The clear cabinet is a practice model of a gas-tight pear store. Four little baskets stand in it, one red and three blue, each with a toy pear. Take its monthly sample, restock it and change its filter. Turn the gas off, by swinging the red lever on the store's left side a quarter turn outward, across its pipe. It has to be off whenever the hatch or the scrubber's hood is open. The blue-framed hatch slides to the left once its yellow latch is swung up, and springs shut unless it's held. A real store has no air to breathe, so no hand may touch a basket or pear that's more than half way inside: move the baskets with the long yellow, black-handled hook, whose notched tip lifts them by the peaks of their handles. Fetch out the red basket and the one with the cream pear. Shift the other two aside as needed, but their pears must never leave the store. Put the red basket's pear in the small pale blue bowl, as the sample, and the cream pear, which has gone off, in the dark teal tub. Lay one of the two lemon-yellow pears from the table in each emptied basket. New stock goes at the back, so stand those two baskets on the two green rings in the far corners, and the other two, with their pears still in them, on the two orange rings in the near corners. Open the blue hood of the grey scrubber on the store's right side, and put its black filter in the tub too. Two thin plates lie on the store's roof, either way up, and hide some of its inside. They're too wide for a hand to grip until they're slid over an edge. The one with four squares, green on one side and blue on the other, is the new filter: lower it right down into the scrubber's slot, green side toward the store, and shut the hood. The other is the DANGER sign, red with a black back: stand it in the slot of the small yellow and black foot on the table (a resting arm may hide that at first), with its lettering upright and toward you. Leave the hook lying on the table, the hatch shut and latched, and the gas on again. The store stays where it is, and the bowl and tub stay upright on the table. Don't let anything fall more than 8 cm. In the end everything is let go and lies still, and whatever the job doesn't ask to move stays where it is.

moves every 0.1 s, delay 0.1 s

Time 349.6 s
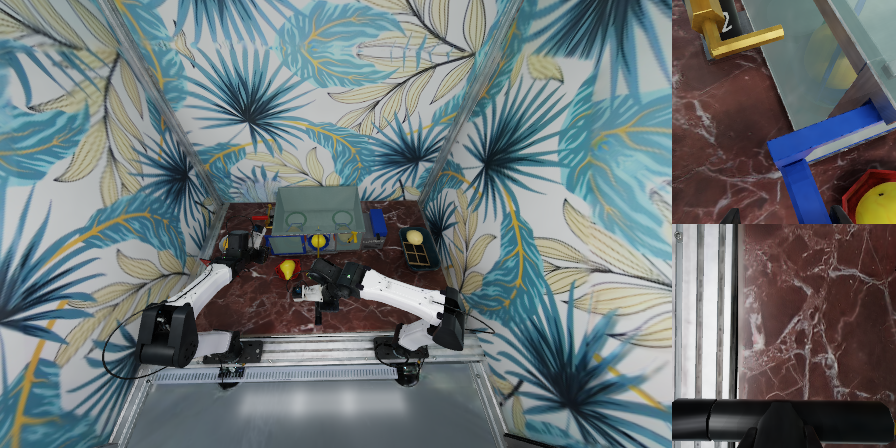C553 R489688306461592499495499600024 L428701365521571567596499471048

R496493522502496502490
R497493518501495503490
R496492519501496503490
R496492529501496503490
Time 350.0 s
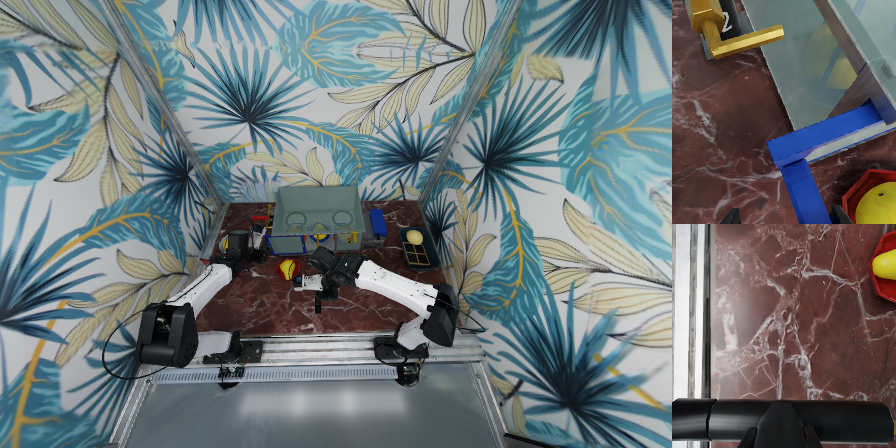C553 R488689314461592500494498600024 L428701365521571567596499471048

R496492537501495503490
R496492528501495503490
R498493529500495502490
R498493530500495502490
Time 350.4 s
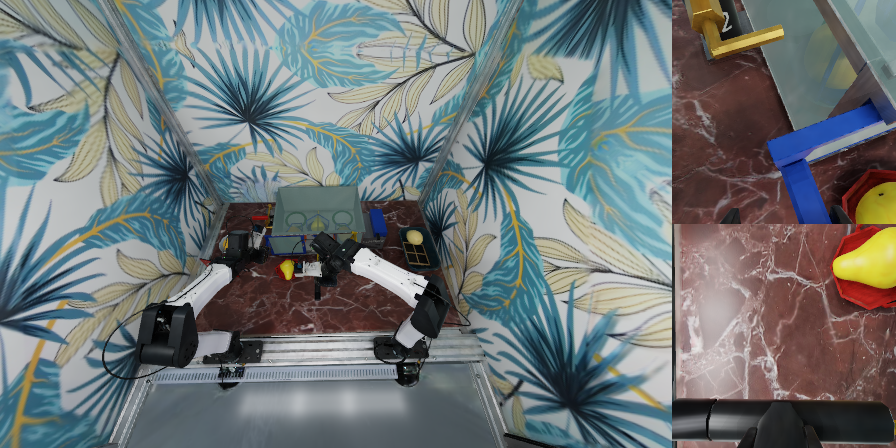C553 R487689325460592501495497600024 L428701365521571567596499471048

R496492525500495502490
R497493529500498502490
R497493529499499502490
R496492523499499502490
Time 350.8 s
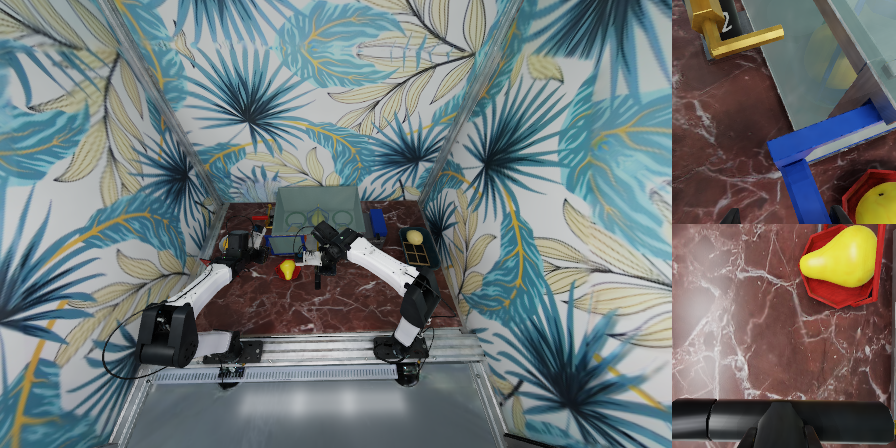C553 R486689336460592502495496600024 L428701365521571567596499471048

R496494528500506501490
R498495531500513498490
R488493531502519500490
R482491528503523502490
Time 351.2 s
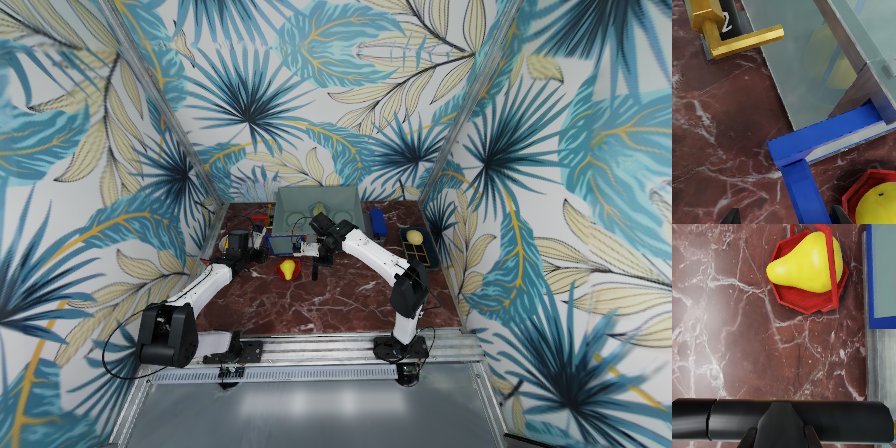C553 R483689345461592505502495600024 L428701365521571567596499471048

R486491518502518503490
R485490518502519503490
R485490519502521503490
R488492517502517503490
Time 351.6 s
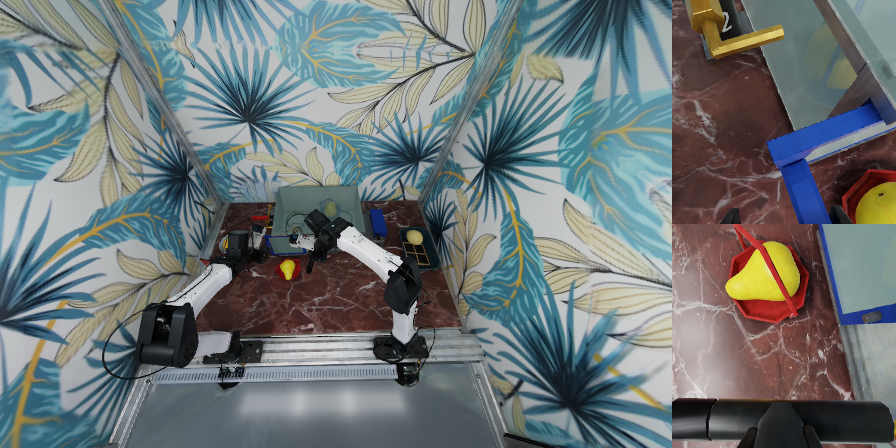C553 R480688351463592513521495598024 L428701365521571567596499471048

R492495517500518501490
R496496517499518499490
R497496516499517499490
R501499509499511498490
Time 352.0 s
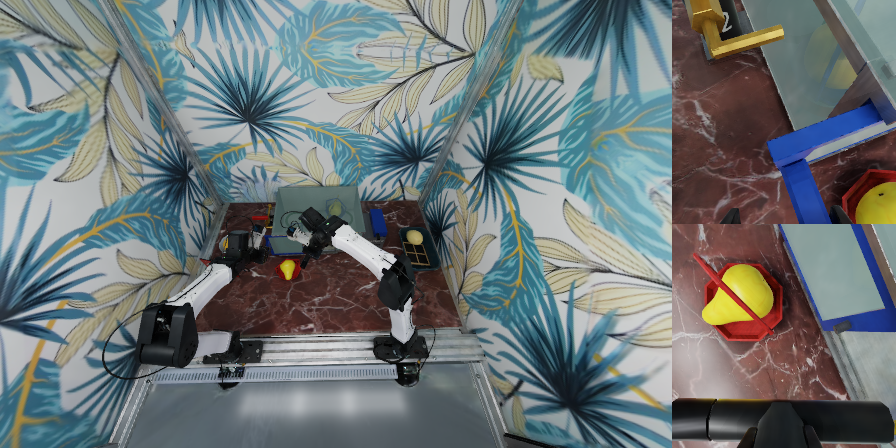C553 R476688356465592519537495593024 L428701365521571567596499471048

R505503502498507498490
R505504500498504498490
R505506501
R505508501
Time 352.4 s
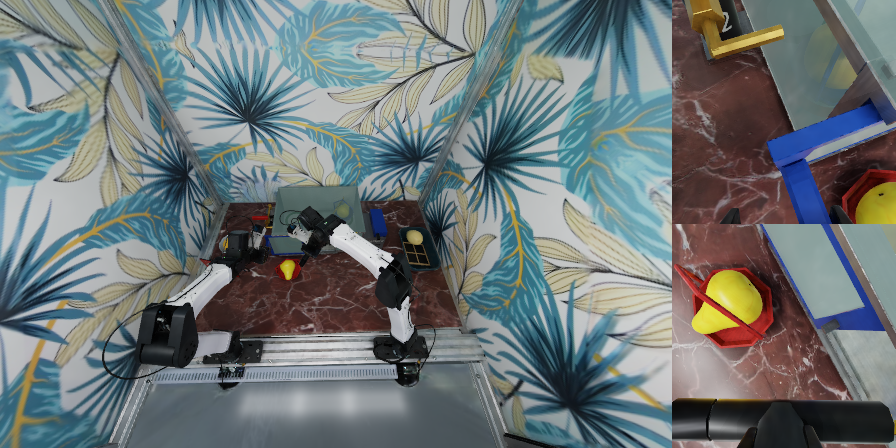C553 R476689357466592520544497590024 L428701365521571567596499471048

R505508501
R504505502
R503501503
R503500503
